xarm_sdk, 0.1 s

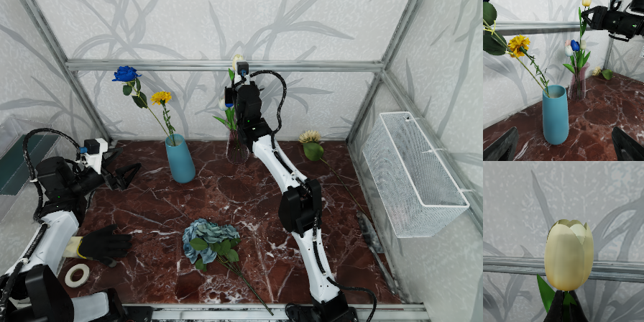R 642 -48 413, 97 15 19, 16 -99 -3, 3. L 378 282 299, 76 -64 -10, -65 -76 2, 95. Camera -115 -63 885, 64 0 -77, 0 -100 0
right.set_servo_cartesian([642.0, -47.7, 413.3, -10.6, -79.1, -160.4])
right.set_gripper_position(25)
left.set_servo_cartesian([378.3, 281.8, 298.9, 167.9, -84.4, -28.1])
left.set_gripper_position(848)

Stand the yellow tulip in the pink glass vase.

right.set_servo_cartesian([646.5, -46.5, 362.6, -19.0, -83.2, -152.1])
right.set_gripper_position(0)
left.set_servo_cartesian([378.3, 281.8, 298.9, 168.4, -84.4, -28.6])
left.set_gripper_position(850)
